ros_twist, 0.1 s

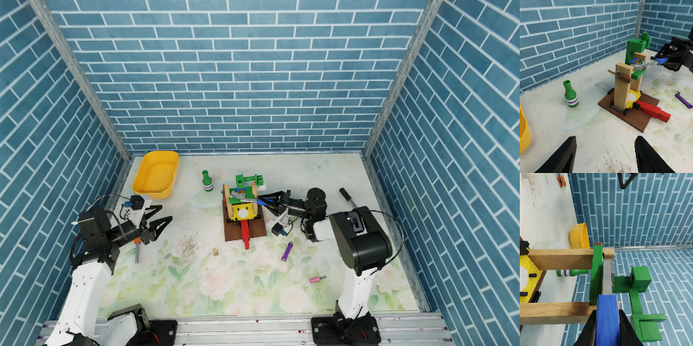R 369 -65 172, 29 96 1, 0 -1 100, 17. L 287 244 226, 68 -68 -27, -71 -71 1, 55. Camera -126 -45 914, 64 -1 -77, -2 -100 0

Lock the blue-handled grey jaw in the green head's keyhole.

right_twist: {linear: {x: 0.000, y: 0.000, z: 0.000}, angular: {x: 0.00, y: 0.00, z: 0.00}}
right_gripper: {position: 0.015}
left_twist: {linear: {x: 0.000, y: 0.000, z: 0.000}, angular: {x: 0.00, y: 0.00, z: 0.00}}
left_gripper: {position: 0.056}
